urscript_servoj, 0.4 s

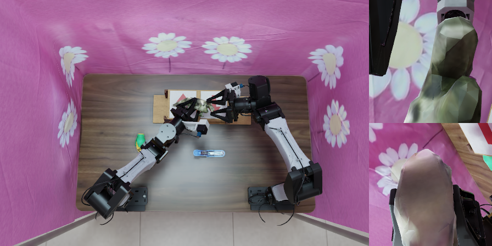R joints 18 95 71 -23 -63 79, 329 -45 228, 2 95 -32, -55 -26 -80, 66. L joints -41 89 38 43 -1 56, 347 11 204, 76 -64 -12, -43 -35 -83, 42. Camera 82 57 1314, 17 0 -99, 0 -100 0
servoj([0.3103, 1.6648, 1.2385, -0.3948, -1.1041, 1.3764]) # right
rq_move(77) # right
servoj([-0.7217, 1.5455, 0.6658, 0.7584, -0.0180, 0.9805]) # left
rq_move(141) # left

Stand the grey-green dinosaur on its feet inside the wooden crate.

servoj([0.3113, 1.6619, 1.2339, -0.3937, -1.1034, 1.3778]) # right
rq_move(193) # right
servoj([-0.7216, 1.5454, 0.6660, 0.7583, -0.0189, 0.9797]) # left
rq_move(255) # left
